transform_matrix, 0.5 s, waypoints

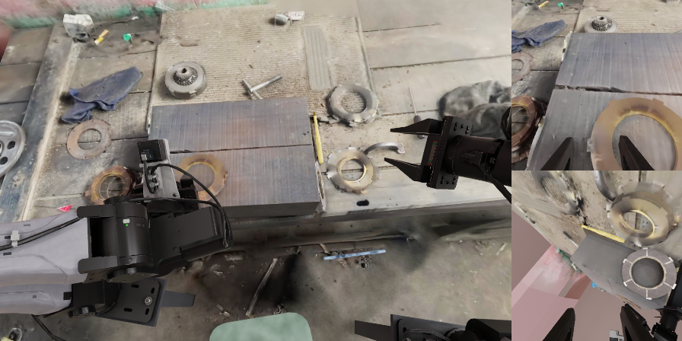R 293 -173 152, 43 66 -62, -85 6 -53, 46. L 202 204 110, 78 25 -57, 27 -96 -5, 43. Camera 24 2 597, 40 11 -91, 14 -99 -5
right matrix: 0.312 -0.845 0.434 0.293 -0.753 0.059 0.656 -0.173 -0.580 -0.531 -0.618 0.152; gripper: 0.046
left matrix: 0.559 0.273 0.783 0.202 0.118 -0.961 0.251 0.204 0.820 -0.048 -0.570 0.110; gripper: 0.043

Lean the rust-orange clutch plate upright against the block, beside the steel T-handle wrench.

right matrix: 0.313 -0.845 0.433 0.293 -0.752 0.059 0.657 -0.172 -0.581 -0.531 -0.617 0.152
left matrix: 0.566 0.275 0.777 0.205 0.126 -0.960 0.248 0.201 0.815 -0.042 -0.578 0.104; gripper: 0.044
